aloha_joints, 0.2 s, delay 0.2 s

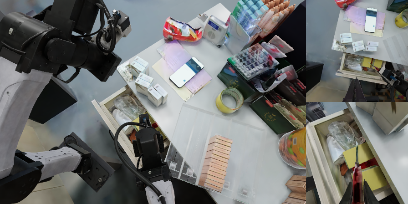R joints 54 92 39 2 1 3, 225 95 492, 39 50 -78, 77 -63 -2, 16. L joints 13 79 100 -84 9 12, 286 245 760, 46 -4 -88, -2 -100 4, 0. Camera 150 -1 1218, 25 20 -95, 64 -77 0
[0.219, 1.384, 1.738, -1.466, 0.153, 0.208, 0.00, 0.935, 1.603, 0.675, 0.028, 0.024, 0.052, 0.17]

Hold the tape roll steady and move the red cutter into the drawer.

[0.237, 1.371, 1.726, -1.471, 0.139, 0.206, 0.00, 0.926, 1.799, 0.703, 0.216, 0.020, 0.043, 0.12]
